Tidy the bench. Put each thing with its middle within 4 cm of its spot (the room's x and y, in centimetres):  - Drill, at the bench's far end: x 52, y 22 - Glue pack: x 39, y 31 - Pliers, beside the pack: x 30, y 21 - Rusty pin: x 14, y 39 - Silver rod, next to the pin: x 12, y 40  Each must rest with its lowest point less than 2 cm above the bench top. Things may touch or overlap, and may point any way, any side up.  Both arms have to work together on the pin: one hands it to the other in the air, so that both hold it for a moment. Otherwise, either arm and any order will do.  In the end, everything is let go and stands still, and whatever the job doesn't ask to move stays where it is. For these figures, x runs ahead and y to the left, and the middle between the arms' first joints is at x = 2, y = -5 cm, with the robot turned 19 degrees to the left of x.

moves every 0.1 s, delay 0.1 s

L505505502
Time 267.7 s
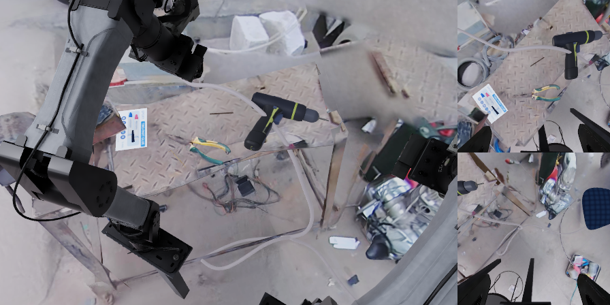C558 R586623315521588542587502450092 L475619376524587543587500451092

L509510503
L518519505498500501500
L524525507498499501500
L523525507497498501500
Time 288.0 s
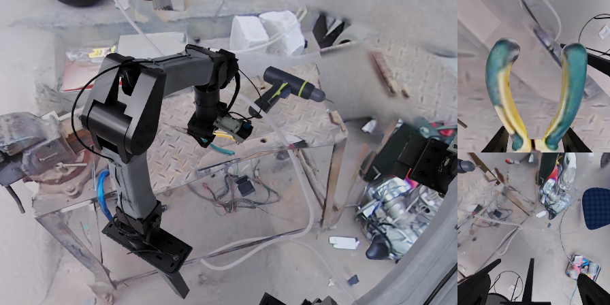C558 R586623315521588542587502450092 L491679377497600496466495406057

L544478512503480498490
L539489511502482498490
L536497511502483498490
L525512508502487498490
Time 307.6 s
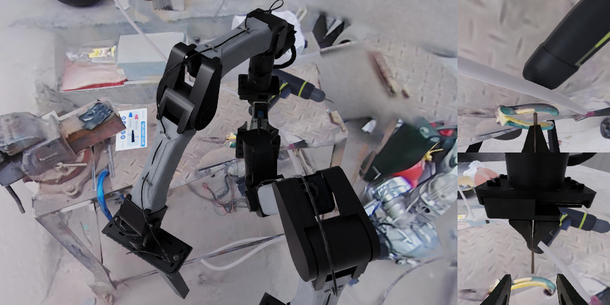C558 R520669381502529596600498498049 L518675392498600492600502494003

L503476506508500498500
R500500500 L500500500500500500500
hold
hold
L501495501
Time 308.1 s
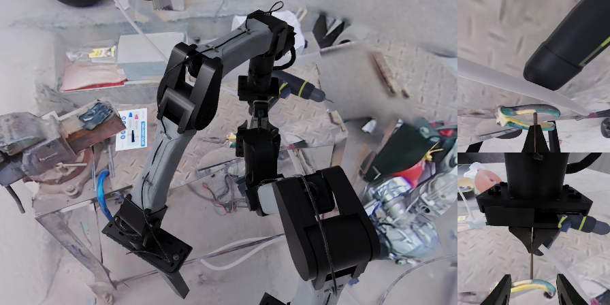C558 R520669381502528596600498498049 L517676392497600491600503494003

L501492502
L501492503
L501491503
L502491503
L502491503503500499500
R500504501 L502491503503500499500
R500508502 L502491503503500499500
R500515506 L502491504503500499500
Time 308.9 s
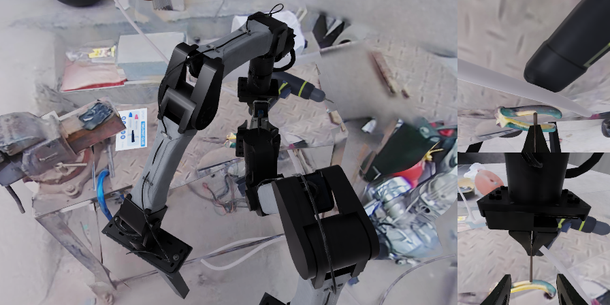C558 R520669382502528596600498498049 L517677391496599490600503494003

R500517508 L502491504503500499500
R500515509 L502491504503500498500
R498509509 L502491504503500498500
R497504510 L502491504503500498500
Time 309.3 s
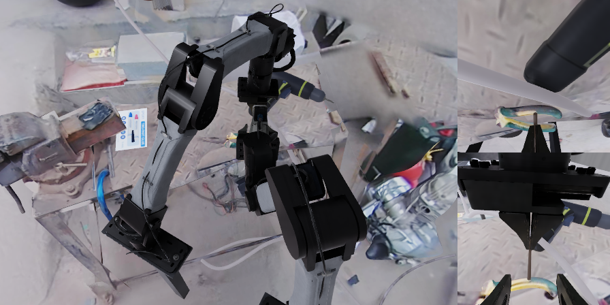C558 R521676383503529596600497498049 L517677391496599490600503494003

R497503509 L502491503503500499500
R498502509 L502491503503500499500
R499502508 L502491503503500499500
R498501508 L502491503503500498500
